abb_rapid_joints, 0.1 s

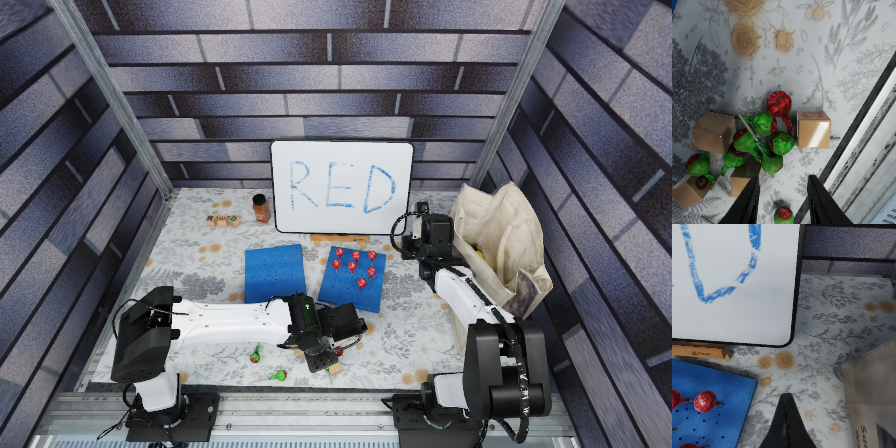R joints 3 76 45 -4 0 0, 397 -285 166, 81 4 -59, 5 -100 0, 0. L joints -75 104 76 -54 -5 -5, 114 -41 81, 12 -10 -99, -93 -36 -7, 36. Camera -142 -76 873, 64 0 -77, 0 -100 0
T_ROB_R: MoveAbsJ [2.8,76.3,45.1,-4.2,0.0,0.1], vmax, fine, tool0;
T_ROB_R: g_MoveTo 0.0;
T_ROB_L: MoveAbsJ [-74.5,104.2,76.1,-54.0,-5.2,-4.9], vmax, fine, tool0;
T_ROB_L: g_MoveTo 35.8;

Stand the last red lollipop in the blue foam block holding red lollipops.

T_ROB_L: MoveAbsJ [-75.3,114.2,89.1,-66.5,-8.3,-10.6], vmax, fine, tool0;
T_ROB_L: g_MoveTo 35.2;
